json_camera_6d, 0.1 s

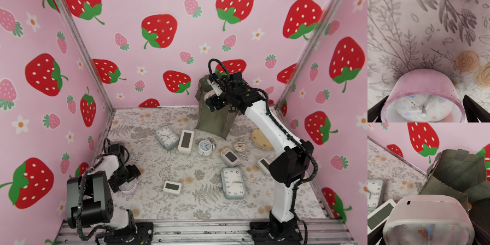R 149 -118 850, -31 -16 94, 83 -53 18, 90. L -276 299 882, 3 64 77, 78 -49 38, 95. Camera 886, -2 -65 -76
{"right": {"position": [0.149, -0.118, 0.850], "rotation": [-0.472, -0.831, -0.295, 0.826, -0.534, 0.181], "gripper": 0.090}, "left": {"position": [-0.276, 0.299, 0.882], "rotation": [-0.623, -0.592, 0.512, 0.782, -0.495, 0.380], "gripper": 0.095}}

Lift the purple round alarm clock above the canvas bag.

{"right": {"position": [0.151, -0.182, 0.837], "rotation": [-0.328, -0.822, -0.466, 0.889, -0.435, 0.143], "gripper": 0.049}, "left": {"position": [-0.276, 0.306, 0.885], "rotation": [-0.632, -0.578, 0.516, 0.774, -0.496, 0.392], "gripper": 0.095}}
